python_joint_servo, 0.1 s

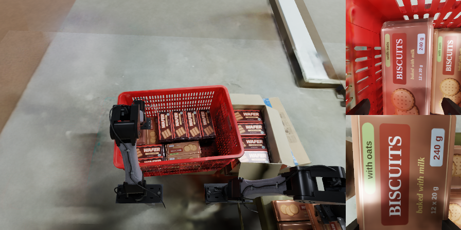R joints -99 114 84 -56 19 78, -109 -571 598, -31 -1 -95, -4 100 0, 72. L joints 2 123 58 -6 -12 0, 391 255 458, 30 22 -93, 9 -97 -20, 91. Camera -104 46 1480, 48 0 -88, -1 -100 0
right.servo_j([-1.728, 1.984, 1.462, -0.973, 0.325, 1.356])
right.gripper.move(0.072)
left.servo_j([0.041, 2.151, 1.007, -0.103, -0.204, 0.003])
left.gripper.move(0.091)

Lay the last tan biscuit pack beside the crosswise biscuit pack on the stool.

right.servo_j([-1.729, 1.964, 1.456, -0.988, 0.353, 1.364])
right.gripper.move(0.067)
left.servo_j([0.043, 2.153, 1.002, -0.087, -0.221, 0.007])
left.gripper.move(0.092)
